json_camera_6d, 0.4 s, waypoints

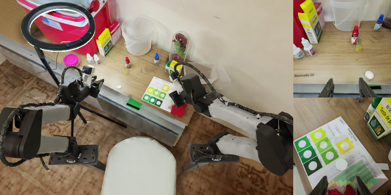R 134 -21 857, -34 -16 93, 85 -47 23, 43. L -232 -87 872, 43 -56 71, 89 39 -22, 39. Camera 827, -1 -46 -89
{"right": {"position": [0.134, -0.021, 0.857], "rotation": [-0.394, -0.869, -0.299, 0.853, -0.467, 0.233], "gripper": 0.043}, "left": {"position": [-0.232, -0.087, 0.872], "rotation": [0.153, -0.727, -0.669, 0.891, 0.394, -0.224], "gripper": 0.039}}

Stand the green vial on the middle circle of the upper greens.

{"right": {"position": [0.120, -0.023, 0.898], "rotation": [-0.445, -0.882, -0.157, 0.851, -0.471, 0.233], "gripper": 0.044}, "left": {"position": [-0.232, -0.087, 0.872], "rotation": [0.153, -0.727, -0.669, 0.891, 0.394, -0.224], "gripper": 0.038}}
